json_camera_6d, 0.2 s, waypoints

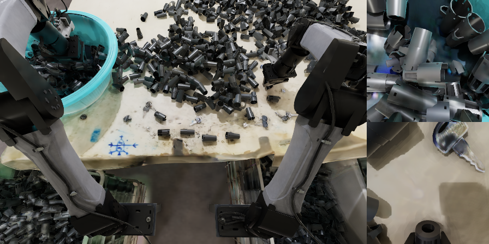R 335 -154 671, -1 30 95, 99 -14 6, 22. L -377 -215 591, -11 12 99, 99 -5 11, 59. Camera 563, -1 -42 -91
{"right": {"position": [0.335, -0.154, 0.671], "rotation": [-0.155, -0.942, 0.299, 0.988, -0.144, 0.060], "gripper": 0.022}, "left": {"position": [-0.377, -0.215, 0.591], "rotation": [-0.059, -0.992, 0.109, 0.992, -0.047, 0.114], "gripper": 0.059}}

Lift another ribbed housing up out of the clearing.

{"right": {"position": [0.335, -0.153, 0.671], "rotation": [-0.155, -0.939, 0.307, 0.988, -0.144, 0.061], "gripper": 0.000}, "left": {"position": [-0.376, -0.213, 0.594], "rotation": [-0.061, -0.991, 0.120, 0.993, -0.048, 0.106], "gripper": 0.060}}
